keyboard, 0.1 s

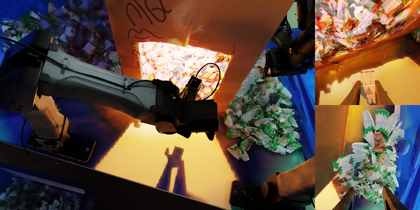R 330 557 365, -5 99 13, 99 3 13, 44. L 64 618 257, 21 88 42, 88 2 -48, 23. Camera 717, 0 90 43, 100 0 0

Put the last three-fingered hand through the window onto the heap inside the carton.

L> d3 r5 w13 i2 q1 x5
